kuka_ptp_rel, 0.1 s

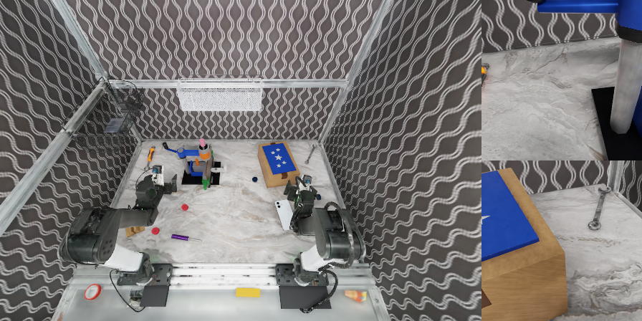R joints -2 89 13 60 9 6, 363 -345 100, 94 -20 -28, -22 -97 -5, 93. L joints -3 87 21 50 -1 5, 395 292 125, 96 -1 -29, -4 -99 -10, 93. Camera -105 -61 883, 62 0 -79, 0 -100 1

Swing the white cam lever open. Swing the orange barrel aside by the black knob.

R: PTP_REL {A1 -0.48, A2 -7.08, A3 2.48, A4 -11.06, A5 -3.25, A6 -1.58}
L: PTP_REL {A1 0.85, A2 0.50, A3 1.49, A4 1.92, A5 1.17, A6 -0.96}
